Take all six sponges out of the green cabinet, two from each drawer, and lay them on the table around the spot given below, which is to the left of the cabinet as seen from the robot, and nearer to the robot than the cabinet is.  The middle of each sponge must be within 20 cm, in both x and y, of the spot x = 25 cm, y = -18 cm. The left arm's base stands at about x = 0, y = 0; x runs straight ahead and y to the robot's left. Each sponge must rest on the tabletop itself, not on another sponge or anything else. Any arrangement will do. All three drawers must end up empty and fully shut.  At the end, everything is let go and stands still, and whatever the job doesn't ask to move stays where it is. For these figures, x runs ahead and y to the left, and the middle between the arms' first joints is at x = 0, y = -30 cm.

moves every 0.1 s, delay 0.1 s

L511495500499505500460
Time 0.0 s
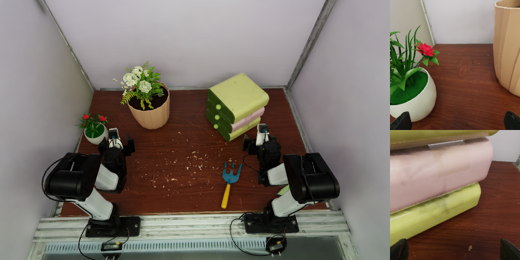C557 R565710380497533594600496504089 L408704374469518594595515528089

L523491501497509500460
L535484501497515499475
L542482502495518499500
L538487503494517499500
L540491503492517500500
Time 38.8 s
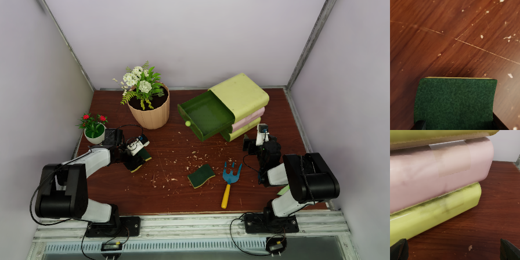C557 R565710380497533594600496504089 L434725358536586536567503426051

L503512491499502497490
L503511492499501497490
L503512492498502497490
L503512490498501497490
L503509490498501497537
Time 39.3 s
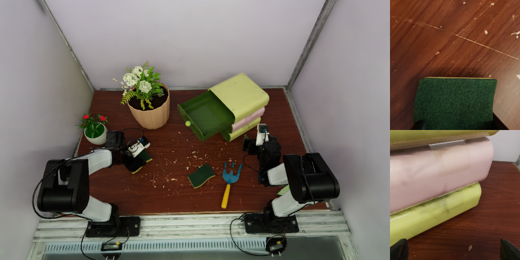C557 R565710380497533594600496504089 L434729358536586536567503426051

L503505489498501497537
L503503490498502497524
L503503490498502497500
L503504489497501497500
L502504489497501497500
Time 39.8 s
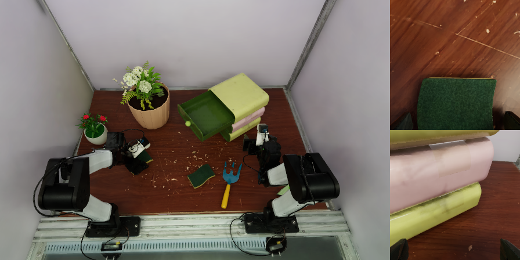C557 R565710380497533594600496504089 L434730358536586537567504426087

L502503490498501497500
L502502493
L501500496
L501498499
L500498500
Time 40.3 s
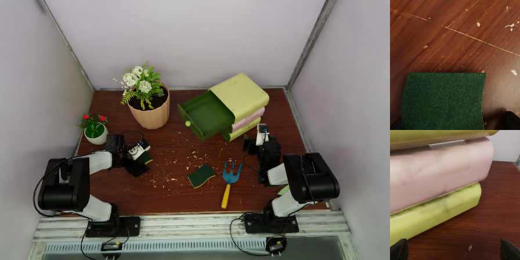C557 R565710380497533594600496504089 L434731355539586534566500425087

hold
hold
hold
hold
hold
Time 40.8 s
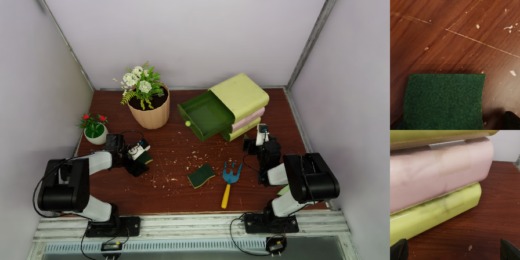C557 R565710380497533594600496504089 L435730355539585535566500425087

hold
L498488501
L497476503
L500457506501501499500
L505443510503502497500
L516436505504504492500
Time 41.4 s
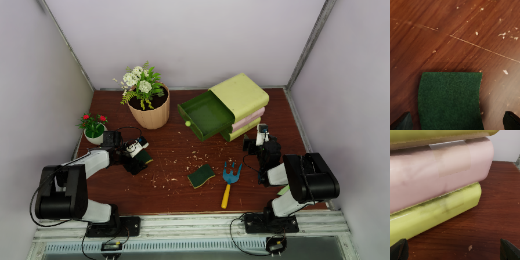C557 R565710380497533594600496504089 L434722357539585536566502425087

L526436498504506488500
L538441494504508486500
L547443495504508485500
L550454498503506486460
L547462501503503488460
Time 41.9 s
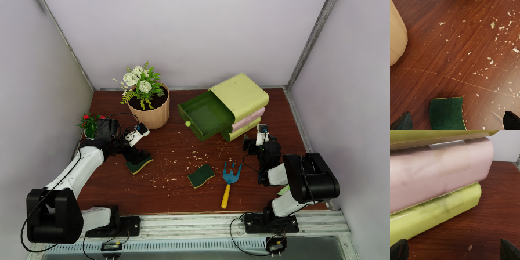C557 R565710380497533594600496504089 L444699358552575541560503420078

L544469504503501490476
L531475507503500492500
L532475512505498493500
L536477514506498494500
L544478515506498495500
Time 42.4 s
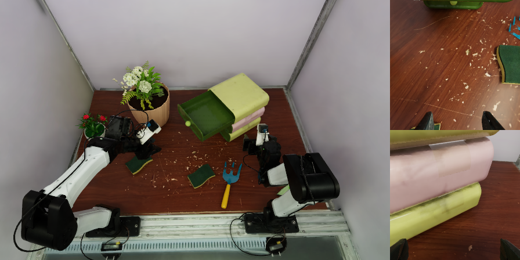C557 R565710380497533594600496504089 L461691356562568538555497416046

L534481516506497496500
L533484519505495496500
L536485519505495496500
L544484519506496496500
L536484517506497496500
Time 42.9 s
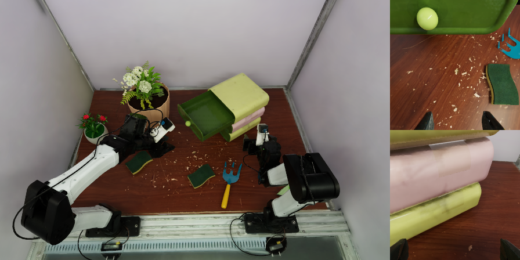C557 R565710380497533594600496504089 L476689356565566537552496415046

L535484519506496496500
L539483520507495495500
L540484520507496496500
L539485523506496496500
L534486530505495496500
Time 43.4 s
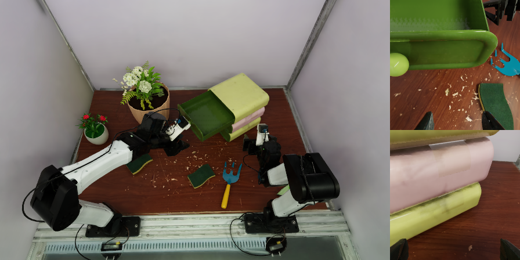C557 R565710380497533594600496504089 L488688358567564537551497414046

L535487536506495494500
L538489536507496493500
L542489535508497491500
L546487534509497489500
L543484531510497489500
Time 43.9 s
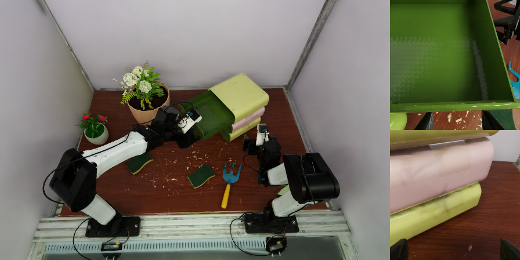C557 R565710380497533594600496504089 L499688368568561540552497415046

L544483532510497488500
L546482533511497487500
L544482532510497487500
L543482531510497488500
L540482529509497489500
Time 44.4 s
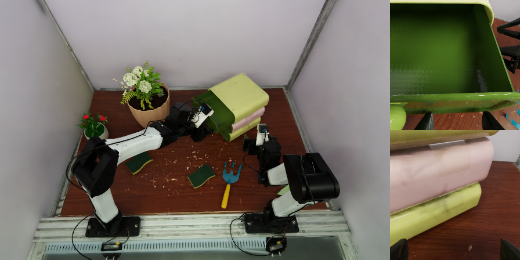C557 R565710380497533594600496504089 L512689377573553543552497415046

L538482527509497490500
L533483523508497491500
L529484520507497492500
L525485518506497493500
L523487516505497494500
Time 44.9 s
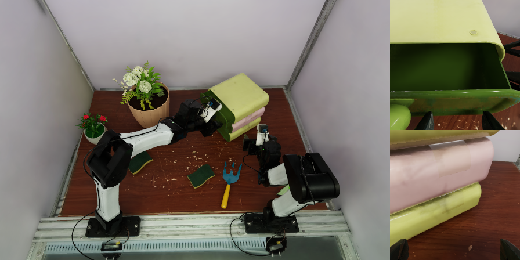C557 R565710380497533594600496504089 L522688384576546546553498415046

L521489514505497495500
L520490513504498496500
L519491512504498496500
L518492511503498496500
L517494510503498497500
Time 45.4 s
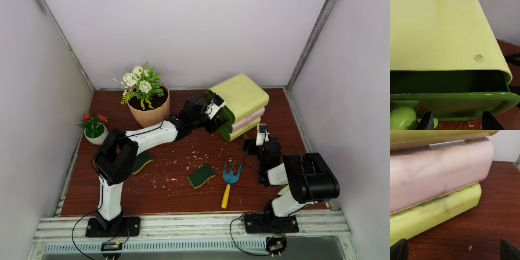C557 R565710380497533594600496504089 L526686387577544547553499415046

L515496508503498498500
L513496506502498498500
L511497505502498498500
L510497505502498498500
L510497505502498498500
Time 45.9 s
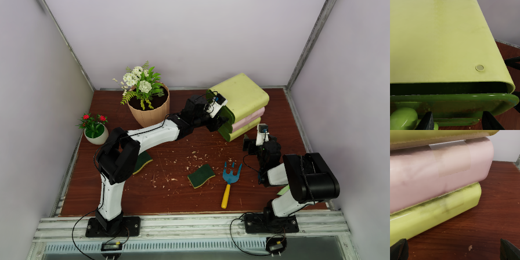C557 R565710380497533594600496504089 L527685389577543547553499415046

L510498505502498498500
L509498504502498498500
L506498502
L503496502
L501496502
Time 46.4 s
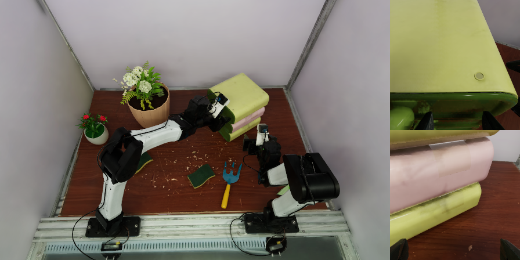C557 R565710380497533594600496504089 L530686389576542549554499416046

L500496502
L500496502
L500496502
L500496502
L501496502
L501496502
L500496502
L500496501
L500497501
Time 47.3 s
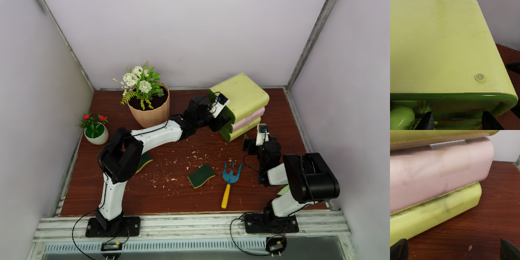C557 R565710380497533594600496504089 L530686389576542549555499416046

L500498500
hold
hold
hold
hold
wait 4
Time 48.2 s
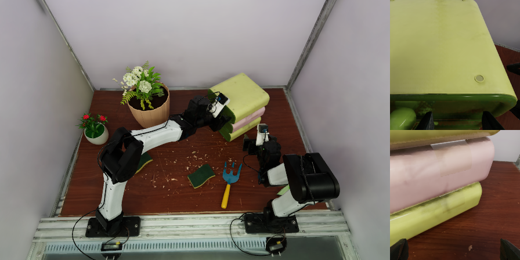C557 R565710380497533594600496504089 L530685390576541550555500416046

L490504494
L480508489
L474520494
L471528500
L473526509
L478530512
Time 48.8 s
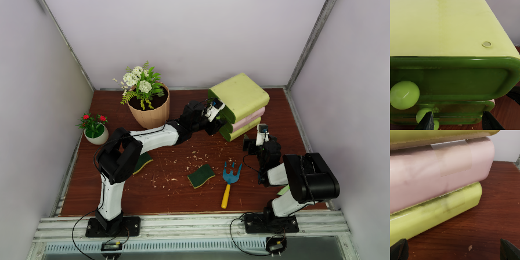C557 R565710380497533594600496504089 L524691390577539551556500417046

L486533511498502502500
L492539509497502503500
L493544506495502505500
L497537505495502505500
L500527505496502504500
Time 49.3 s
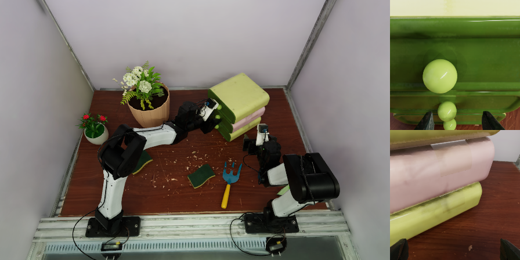C557 R565710380497533594600496504089 L521697395577537552556500417046

L503519505496502503500
L502517504496501503500
L501519503496501504500
L500523502495501504500
L501525502495501505500
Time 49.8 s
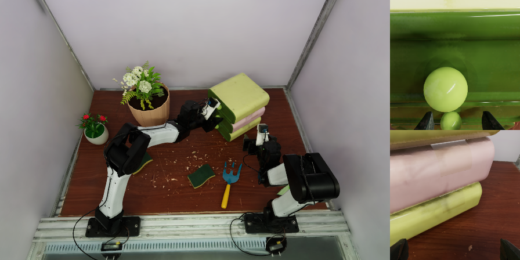C557 R565710380497533594600496504089 L524698398578535552555501416046

L500525501494501505500
L498523499495501505500
L497523497494501505500
L496523496494501505500
L496523496494501505500
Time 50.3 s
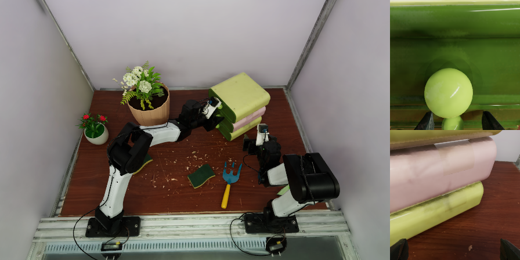C557 R565710380497533594600496504089 L525699400578535552555501416046

L496523496494501505500
L496521496495501505500
L496516496496500504500
L496508498497500502500
L497503499
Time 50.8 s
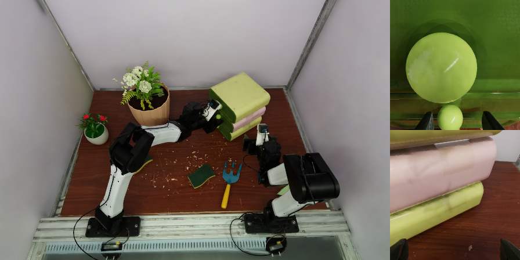C557 R565710380497533594600496504089 L524704399577540550554500416046

L498502499
hold
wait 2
L499500503
L500499507
L500500507
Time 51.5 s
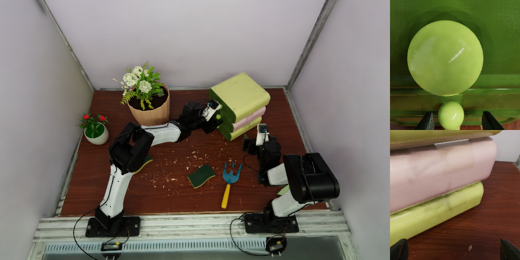C557 R565710380497533594600496504089 L524704399577541549554499416046

L501499506
L502498504
L503497503
L503497503501501500471
L503496503501501500471
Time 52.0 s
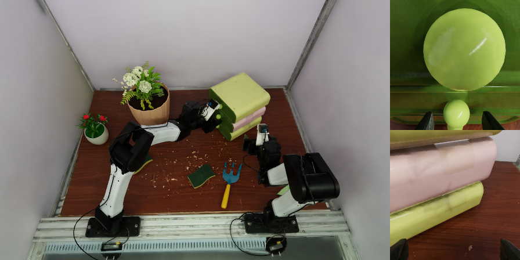C557 R565710380497533594600496504089 L523705400577542549555498416039

L502497502501501500484
L502498501501500499494
L502498501501500499494
L502498501501500499494
L497498498501500499504
L491498495
L481498488
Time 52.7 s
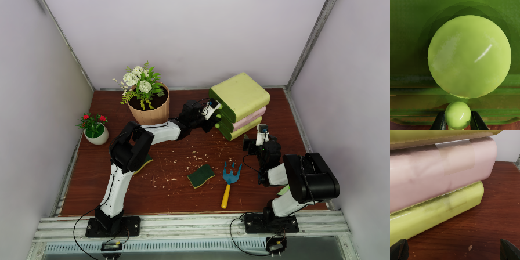C557 R565710380497533594600496504089 L523705401577541549554499416023

L472498482
L462499476
L458499474
L466499479
L465498479
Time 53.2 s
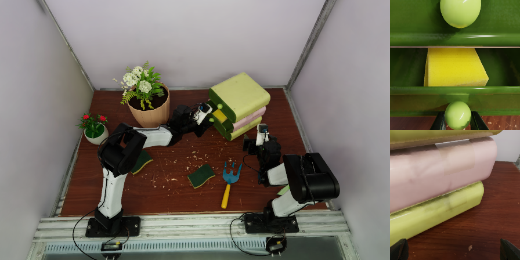C557 R565710380497533594600496504089 L514705394578540549554499416023

L463498477
L466498479
L467498480
L470498482
L469499481
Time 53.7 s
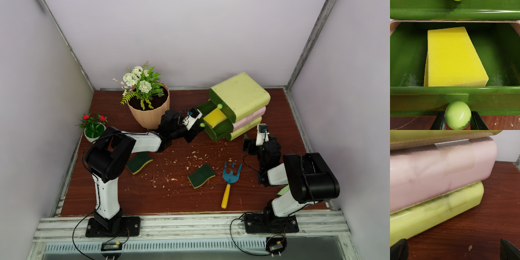C557 R565710380497533594600496504089 L502705387578540549554499416023

L473498483
L477498486
L480498488
L482498488
L483498489
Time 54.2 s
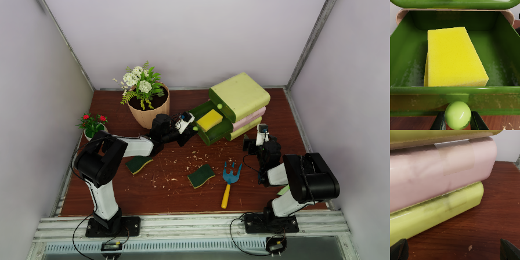C557 R565710380497533594600496504089 L496705383578540549553499416023

L484498489
L484498490
L484498490
L486498491
L489498492
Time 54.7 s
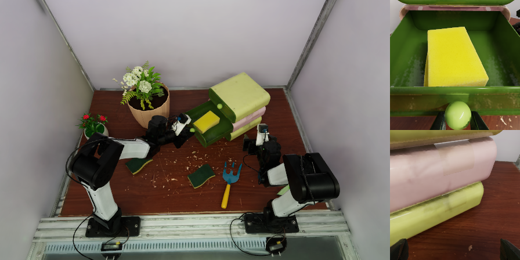C557 R565710380497533594600496504089 L492705381578540548553499415023

L491498493
L492498494
L492498494
L492498494
L494498495
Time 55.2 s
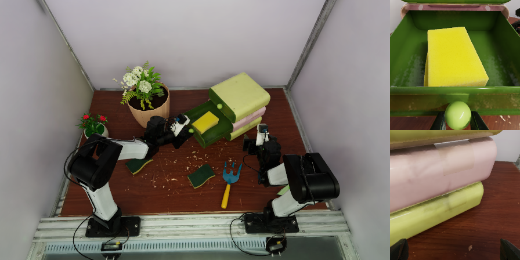C557 R565710380497533594600496504089 L491705380578540548553499416023

L497498498
L499498499
L500498500
hold
L500498501
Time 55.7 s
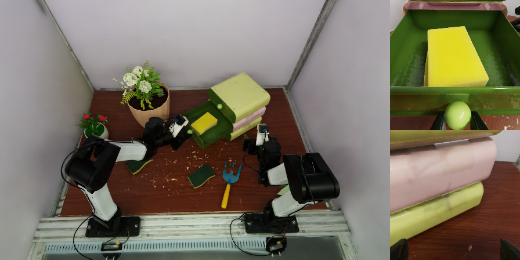C557 R565710380497533594600496504089 L490705379577541549554498416023

L500498501
L500498501
L500498501
L500498501
L500498501
L501498501
L495489498499500502540
L490480494498500503540
L490467494494499509540
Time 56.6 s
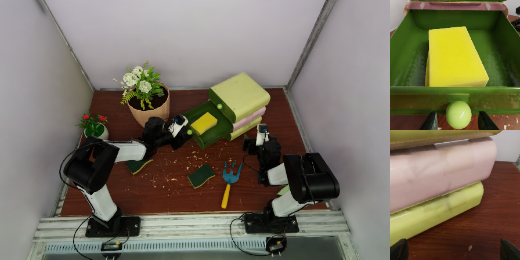C557 R565710380497533594600496504089 L489703378577541549555499416050

L492463496490498514526
L501468501485497520517
L506480500480496524505
L515505503477496526500
L521527506475495528500
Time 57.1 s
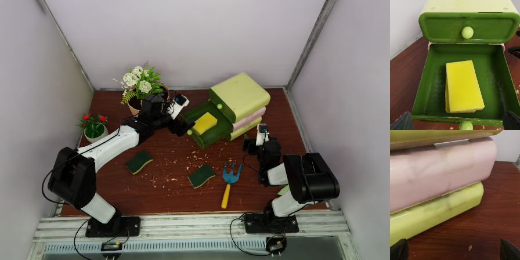C557 R565710380497533594600496504089 L490676383569550552559503419086

L516546506476495525500
L516554506477495524500
L515547507481495520500
L519537511485496517500
L516533506487497513500
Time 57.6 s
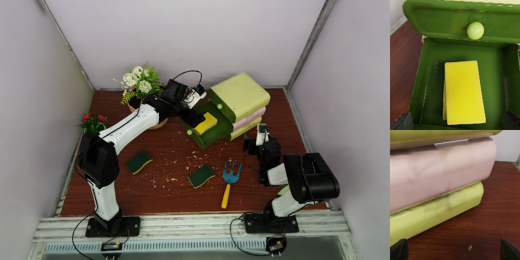C557 R565710380497533594600496504089 L500681390552573544563502422086

L510535501489498511500
L506537498490499509500
L506536499492500507500
L507533500493500505500
L508530500494500504500
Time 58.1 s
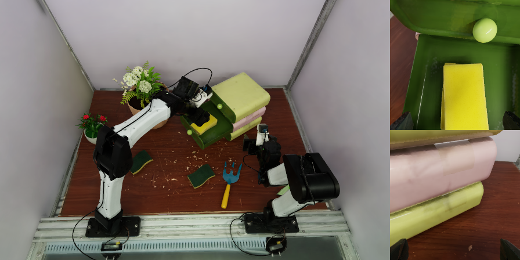C557 R565710380497533594600496504089 L503687393545580540565502424086

L509527500495501503500
L510526500495501503500
L511525501495501503500
L510525501496501503500
L509523499496501503500
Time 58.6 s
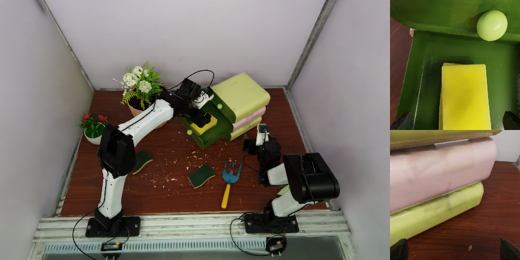C557 R565710380497533594600496504089 L504691394544581539565502424086

L506521498496501503500
L506520498496501502500
L506521498495501502500
L506521498495501502500
L506520498496501502500
L505518497496501502500
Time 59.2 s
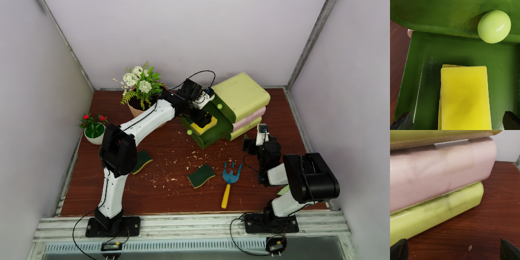C557 R565710380497533594600496504089 L505693394543582539565502424086

L504511497497501501500
L502503498
hold
L500498499
hold
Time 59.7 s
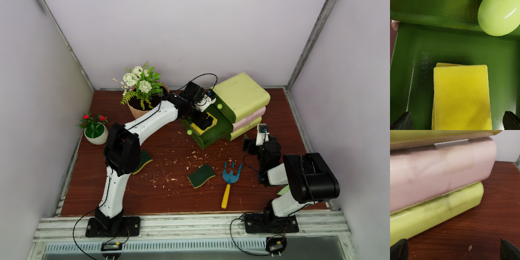C557 R565710380497533594600496504089 L506696393542583536565501424086

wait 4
L501506501
L503512501
L504518501
L505523502
L505526502
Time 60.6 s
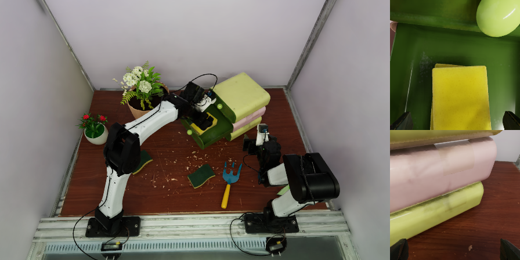C557 R565710380497533594600496504089 L507698393542583536565500424086

L506524502
L505518501500501500494
L504512501501501500494
L502509500501500500489
L502509500500500500492
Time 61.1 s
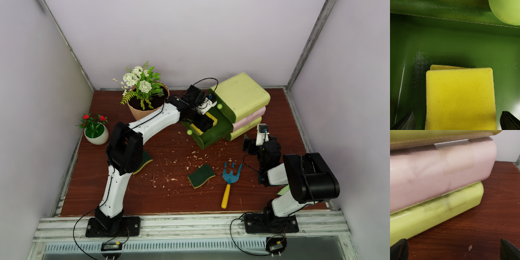C557 R565710380497533594600496504089 L508702394542583536565500424079

L501509499500500501492
L501508499
L501508499500500501473
L500507499500500501475
L499504501500500500487
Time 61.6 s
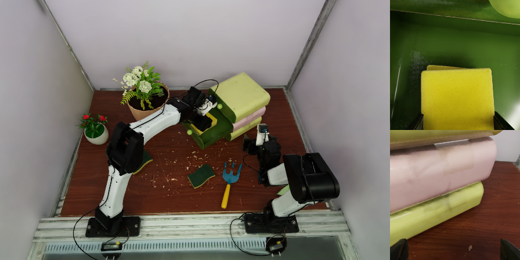C557 R565710380497533594600496504089 L508704394543583536564500424056

L499503501500500501492
L499502501500500501492
L499501501500500501492
L502490502500501502490
L504478503500502503490
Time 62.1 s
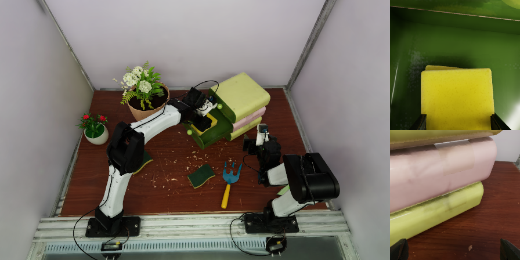C557 R565710380497533594600496504089 L508705394542583535564499424054

L503463499499502504490
L499452492499503506490
L491454483498502506490
L484462477497502507490
L483482479495501507490
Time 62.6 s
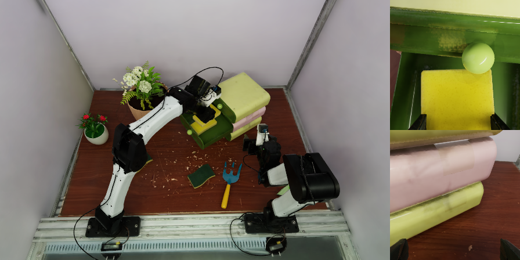C557 R565710380497533594600496504089 L511691395541584536563502423054

L486484485497501504490
L492479492
L495479495
L496478497503501499490
L497478497503501499490
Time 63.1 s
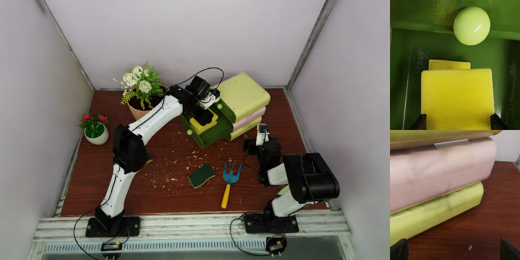C557 R565710380497533594600496504089 L508692391536588530563501422054

L497477498503501498490
L498479499504501498490
L499485499503500498490
L500494500
L501503501
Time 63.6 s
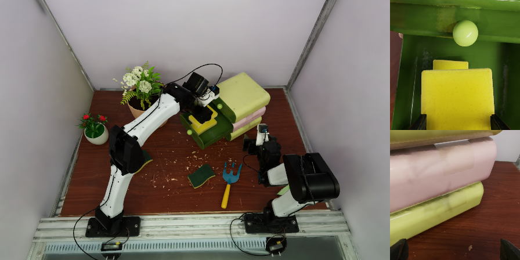C557 R565710380497533594600496504089 L507685390538586533562503422054

L501508501
L501508501
L501508501
L501507501
L501507501
L501507501
L501507501
L501507501
L501507501
L500507500
L500506500
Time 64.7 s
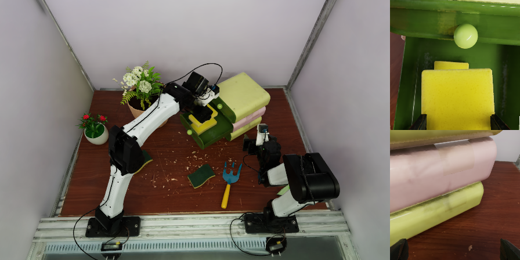C557 R565710380497533594600496504089 L507685390538586534562503422053

L500503500
hold
hold
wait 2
L491494491500501500490
L481491483499501499490
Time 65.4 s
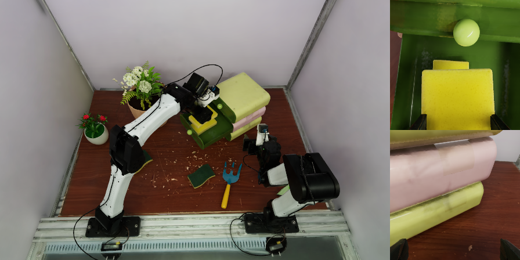C557 R565710380497533594600496504089 L507687390538587533562502422053

L471484474499502499490
L469465471502503495490
L470453473505504492490
L468456474505504492490
L467466473504504494490
